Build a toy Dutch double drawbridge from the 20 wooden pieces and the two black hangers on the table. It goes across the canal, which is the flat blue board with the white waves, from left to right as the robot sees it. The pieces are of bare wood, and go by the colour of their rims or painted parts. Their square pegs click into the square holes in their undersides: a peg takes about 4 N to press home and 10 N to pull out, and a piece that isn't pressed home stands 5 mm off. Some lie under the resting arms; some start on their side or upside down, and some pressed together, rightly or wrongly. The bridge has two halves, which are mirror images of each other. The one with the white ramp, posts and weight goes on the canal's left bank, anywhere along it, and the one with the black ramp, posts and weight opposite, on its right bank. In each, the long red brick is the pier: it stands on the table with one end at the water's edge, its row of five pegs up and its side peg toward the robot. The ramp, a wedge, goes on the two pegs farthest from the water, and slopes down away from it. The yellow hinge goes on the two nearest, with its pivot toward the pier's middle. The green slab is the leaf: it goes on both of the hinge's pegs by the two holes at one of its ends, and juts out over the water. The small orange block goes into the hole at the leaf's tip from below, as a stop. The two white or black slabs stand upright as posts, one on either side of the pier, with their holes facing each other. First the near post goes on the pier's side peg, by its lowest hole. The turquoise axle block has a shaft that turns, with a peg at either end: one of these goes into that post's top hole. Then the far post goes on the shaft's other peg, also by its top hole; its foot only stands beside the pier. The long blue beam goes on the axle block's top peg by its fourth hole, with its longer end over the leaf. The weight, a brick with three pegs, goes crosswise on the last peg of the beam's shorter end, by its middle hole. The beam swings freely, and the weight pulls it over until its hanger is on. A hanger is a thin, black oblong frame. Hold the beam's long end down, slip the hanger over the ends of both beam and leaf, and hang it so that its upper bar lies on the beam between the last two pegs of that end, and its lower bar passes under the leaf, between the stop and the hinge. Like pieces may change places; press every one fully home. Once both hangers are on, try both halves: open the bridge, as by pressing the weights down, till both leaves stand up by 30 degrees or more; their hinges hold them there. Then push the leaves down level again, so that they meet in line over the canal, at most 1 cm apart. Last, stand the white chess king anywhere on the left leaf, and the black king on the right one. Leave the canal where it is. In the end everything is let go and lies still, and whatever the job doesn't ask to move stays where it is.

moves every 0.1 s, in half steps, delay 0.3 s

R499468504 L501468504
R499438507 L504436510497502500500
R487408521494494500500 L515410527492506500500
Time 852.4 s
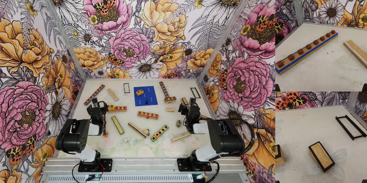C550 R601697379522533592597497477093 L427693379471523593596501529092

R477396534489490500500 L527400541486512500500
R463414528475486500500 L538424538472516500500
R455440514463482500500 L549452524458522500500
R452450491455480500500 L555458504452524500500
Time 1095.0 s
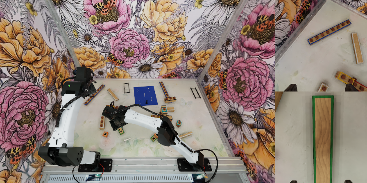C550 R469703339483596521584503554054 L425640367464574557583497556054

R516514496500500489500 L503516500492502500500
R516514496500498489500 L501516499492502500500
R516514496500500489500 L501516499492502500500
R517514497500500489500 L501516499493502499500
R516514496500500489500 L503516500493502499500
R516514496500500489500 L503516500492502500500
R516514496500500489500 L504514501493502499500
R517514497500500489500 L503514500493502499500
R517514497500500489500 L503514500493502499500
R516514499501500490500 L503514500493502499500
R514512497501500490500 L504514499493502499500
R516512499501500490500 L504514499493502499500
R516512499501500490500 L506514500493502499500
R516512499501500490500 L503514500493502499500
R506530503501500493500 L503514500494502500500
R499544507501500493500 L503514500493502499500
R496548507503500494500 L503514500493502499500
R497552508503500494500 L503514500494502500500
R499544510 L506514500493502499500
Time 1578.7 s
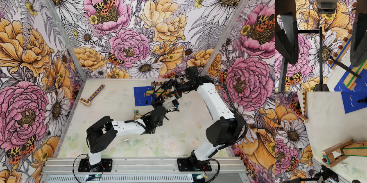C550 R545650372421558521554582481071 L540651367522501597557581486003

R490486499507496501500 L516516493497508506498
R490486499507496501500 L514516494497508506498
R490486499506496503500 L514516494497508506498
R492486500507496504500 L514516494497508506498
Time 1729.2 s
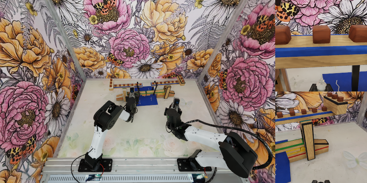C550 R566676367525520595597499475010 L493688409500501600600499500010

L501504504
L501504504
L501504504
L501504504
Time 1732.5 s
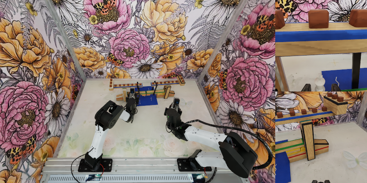C550 R566676367525520595597499475010 L494691410501502600600500499024

L499486476
L499484465
L496476453
L499460450507498496500
L502446456511498492500
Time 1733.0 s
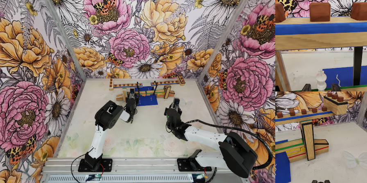C550 R566676367525520595597499475010 L493694408501504600600502499024

L497444463513496490500
L493444467513494490500
L492448469511494492500
L493448470511494492500
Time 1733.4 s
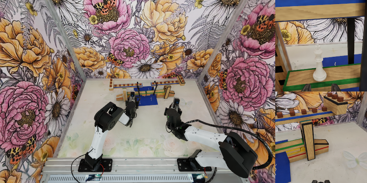C550 R566676367525520595597499475010 L494695402503506600600503497024

L493448473511496492500
L493450473511496492500
L493452473511494492500
L494452477511494492500
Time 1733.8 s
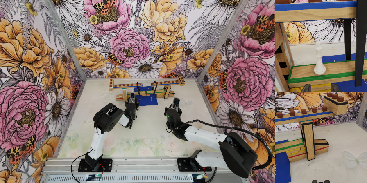C550 R566676367525520595597499475010 L494694399503506600600503497024

L494454483511496492500
L493454487511496492500
L492454489511496492500
L493454490511496492500
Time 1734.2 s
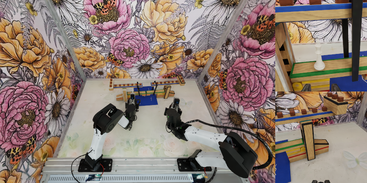C550 R566676367525520595597499475010 L494694396503506600600503497024

L493456490510496493500
L492456491510496493500
L492456491509496492500
L493458490509496492500
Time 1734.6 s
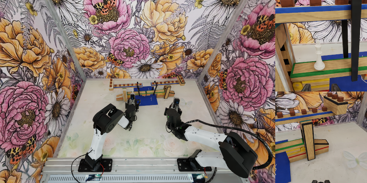C550 R566676367525520595597499475010 L494694396503505600600503497024

L493458490509496492500
L493460490509496492500
L493462490509496492500
L492462491509496492500
L493462490509496492500
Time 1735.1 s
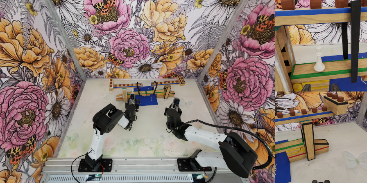C550 R566676367525520595597499475010 L494693396503505600600503497024

L493462490509496492500
L493462490509496492500
L493462490509496492500
L492462491509494492500
L494464491507496493500
L497474494506498494500
L499486496
L499492496
L499492496
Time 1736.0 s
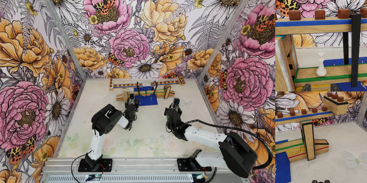C550 R566676367525520595597499475010 L493689395501502600600501499024

L497492497
L499492496
L500490497
L499490499
L500490497
R486506520497494500492 L501492482
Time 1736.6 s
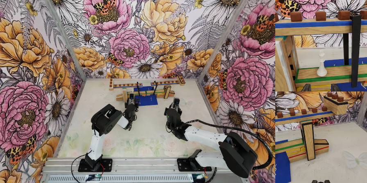C550 R566676367525520595597499475010 L493689395501502600600501499024

R474510540497490500492 L500494466
R460518562497484500492 L502496456501500499500
R456526575497480500492 L500492458
R455524576500478500492 L497490463501498499500
R455520579504476501492 L494488477
R455518582507474501492 L496490490
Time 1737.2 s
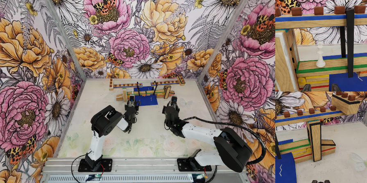C550 R561679374520523595598499480010 L494691389502504600600502498024

R457518579507474501492 L496492499
R467510555507480501492 L497494500
R473504549507484501492 L499496499
R479502547508486500492 L499496499
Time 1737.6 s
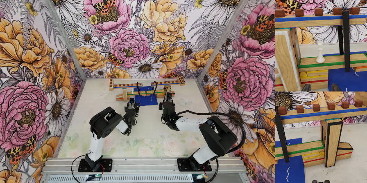C550 R555684387510525596600499490010 L493690387502503600600502498024

R484508549507488499492 L499496499
R489514542504490499492 L499496499
R491510531504492499492 L499496499
R494502528506494500492 L499496499
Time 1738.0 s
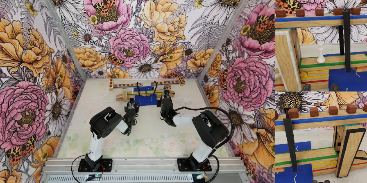C550 R552685394503523597600500497010 L493690387501503600600502498024

R497500525506496500492 L499496499
R500500525
R500502525
R501504524
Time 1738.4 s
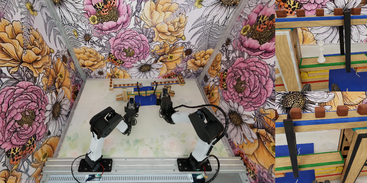C550 R550686398500523597600500500010 L493690386501503600600502499024

R503506525
R504510518
R504510513
R504510507
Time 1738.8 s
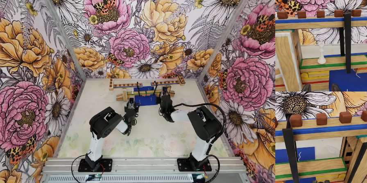C550 R550686401499521598600501501010 L493689386501503600600501499024

R503508506
R503508506
R504508507
R504510507
R503510506
R504510507
R504508507
R504508507
R504508507
R504510507
R504508507
R503508506
R501502504
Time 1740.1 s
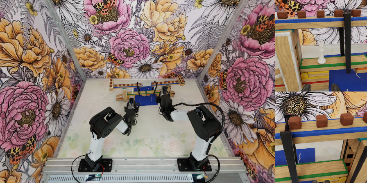C550 R550686402499522598600501501010 L493689386501503600600501499024

R501502504
R501502504
R501502504
R501502504
R503502503
hold
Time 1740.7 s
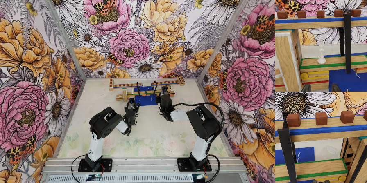C550 R550687402499522598600500501010 L493689386501503600600501499024

hold
hold
hold
hold
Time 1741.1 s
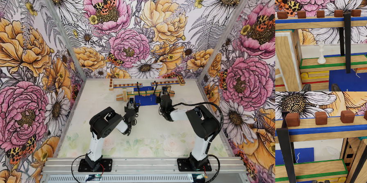C550 R550687402499521598600500501010 L493689386501503600600501499024

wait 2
R501502516
R501502533
R501500544
R500500545501500499492
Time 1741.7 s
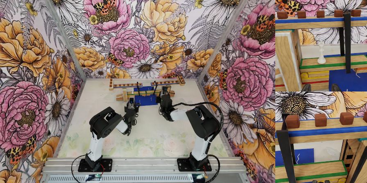C550 R550687403499521598600500501010 L493689386501503600600501499024

R497504537
R497508534
R499508527
R499506524
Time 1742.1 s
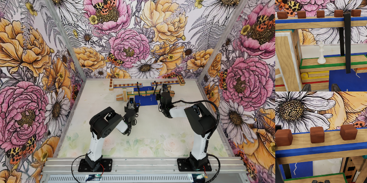C550 R551686410500518598600500500010 L493689386501503600600501499024

R500510517
R497516514494498497492
R497520506494498497492
R497524503494500497492
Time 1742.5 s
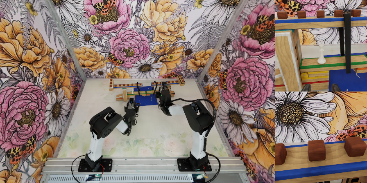C550 R551685415500517599600501500010 L493689386501503600600501499024

R497522500494500497492
R499518499
R499514499
R499512499
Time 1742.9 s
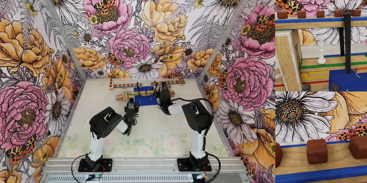C550 R551688416499519598600500501010 L493689386501503600600501499024

R499512499
R499512499
R499508499
R499506499
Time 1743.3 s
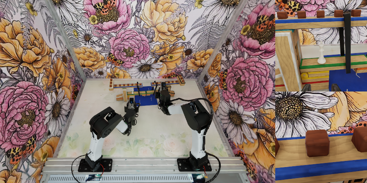C550 R551690416500520598600499501010 L493689386501503600600501499024

R499506499
R499506499
R499506499
R499506499
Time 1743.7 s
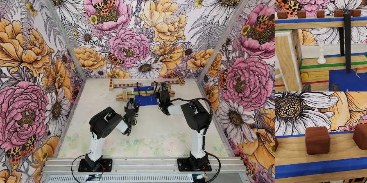C550 R551690416499519598600500501010 L493689386501503600600501499024

R499506499
R499506499
R499506499
R499506499
R500506497
R500506497
R500506497
R500506497
R500506497
R501506499
R501506499
R501506499
R501506499
R501506499
R501506499
R501506499
R501506499
R501506499
R500506497
R500506497499500499515
R501506499499500499515
R501506499499500499512
hold
R499490499
R501488499
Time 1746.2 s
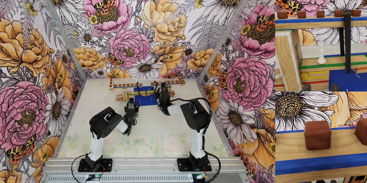C550 R551692416500520598600499501023 L493689386501503600600501499024

R501486493
R501486487
R500482475
R500472469
R499458459507500504500
R496448456510500504500
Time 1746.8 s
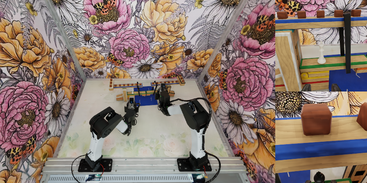C550 R552695414500523597600497500023 L493689386501503600600501499024

R494444463511500506500
R494442472513500507500
R496442476514500509500
R497442477514502509500
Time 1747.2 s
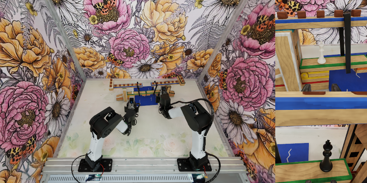C550 R552696407501526597600495501023 L493689386501503600600501499024

R496440482516502510500
R494440483516500510500
R494440483516500510500
R496440482516500510500
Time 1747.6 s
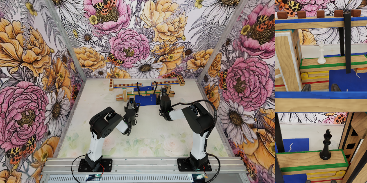C550 R552696404501527596600494501023 L493689386501503600600501499024

R494440489516500510500
R494442494517500511500
R496444499516500510500
R496446499516500510500
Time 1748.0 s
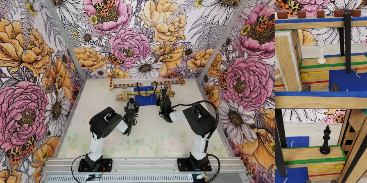C550 R552696401501527596600494501023 L493689386501503600600501499024

R496448499516500510500
R496446499516500510500
R494448500516500510500
R494448500513500510500
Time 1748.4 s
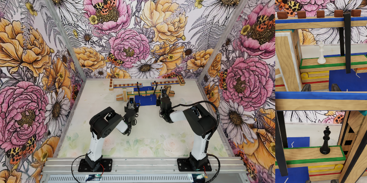C550 R552695401501526597600494501023 L493689386501503600600501499024

R494448500513500510500
R494448500513500510500
R494450500513500510500
R494448500513500510500
R494450500513500510500
R494448500513500510500
R494448500513500510500
R494448500513500510500
R494448500513500510500
R494448500513500510500
R496456499511500509500
R496472499508500506500
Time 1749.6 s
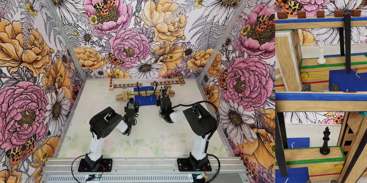C550 R552694401501525597600495501023 L493689386501503600600501499024

R497490500
hold
hold
hold
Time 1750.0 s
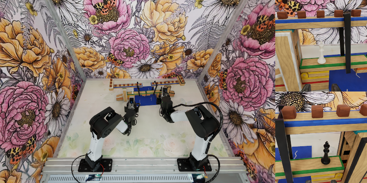C550 R551688401500520598600498500023 L493689386501503600600501499024

R500500486
R500502475
R500500469
R500492472
R501486479
R503490480
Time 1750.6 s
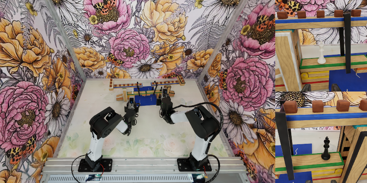C550 R551690398500521598600498501023 L493689386501503600600501499024

R503494483
R501496482
R501496484
R500496489
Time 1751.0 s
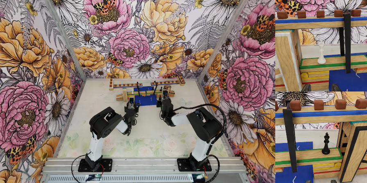C550 R551689394500520598600498501023 L493689386501503600600501499024

R503496494
R503496497
R501496499
R501496499
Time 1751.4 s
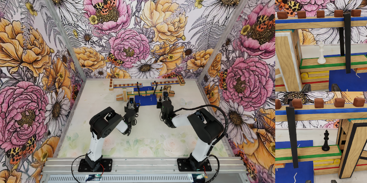C550 R551689392500520598600498501023 L493689386501503600600501499024

hold
hold
hold
hold
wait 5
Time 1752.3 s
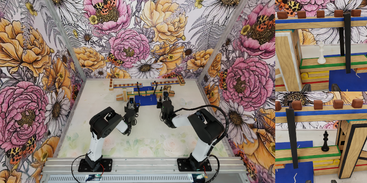C550 R551688392500520598600499500023 L493689386501503600600501499024

hold
hold
hold
hold
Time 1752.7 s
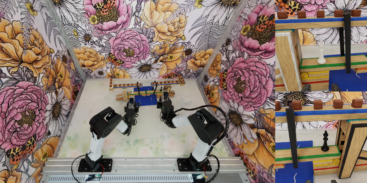C550 R551688392500520598600499500023 L493689386501503600600501499024

done
